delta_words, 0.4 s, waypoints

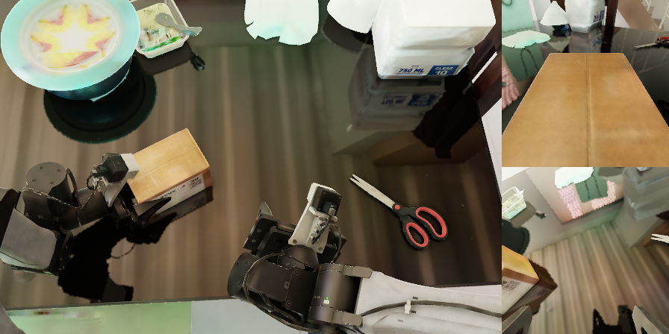R 89 734 220, -1 57 82, 94 29 -18, 91. L -146 810 310, 83 26 49, 51 0 -86, 81. Camera 858, 3 92 39, 100 -4 0

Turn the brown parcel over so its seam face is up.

R right 0 close 3 L up 1 away 1 tipaway 0 close 9
